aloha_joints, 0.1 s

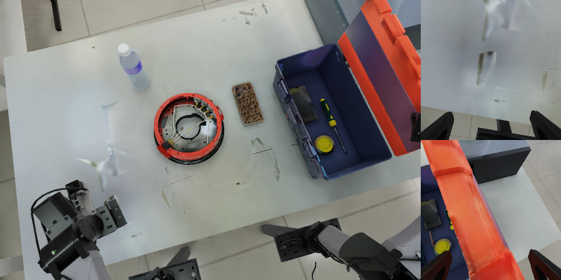R joints -61 81 96 -64 -20 -36, 226 -512 318, 60 -36 -71, -37 -92 16, 91. L joints 26 70 65 -70 5 14, 219 326 162, 24 4 -97, 20 -98 1, 89. Camera 153 49 949, 24 -7 -97, -26 -97 0
[0.453, 1.228, 1.129, -1.225, 0.080, 0.244, 0.97, -1.067, 1.419, 1.676, -1.115, -0.350, -0.620, 0.99]

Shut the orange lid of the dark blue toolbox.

[0.453, 1.228, 1.129, -1.225, 0.080, 0.244, 0.98, -1.056, 1.403, 1.660, -1.053, -0.349, -0.619, 1.00]
